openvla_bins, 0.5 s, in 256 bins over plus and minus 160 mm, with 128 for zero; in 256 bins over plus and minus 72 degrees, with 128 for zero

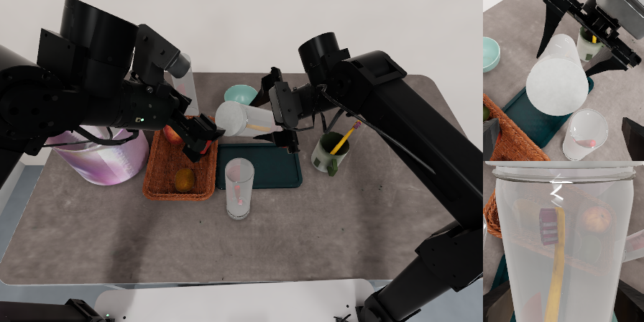R 30 -84 554, -73 21 65, -20 -98 9, 63. L -65 -71 414, 56 -4 82, 66 63 -42, 86. Camera 700, 2 -53 -85

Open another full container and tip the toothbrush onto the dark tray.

128 128 128 128 128 128 62 140 125 150 128 129 128 254
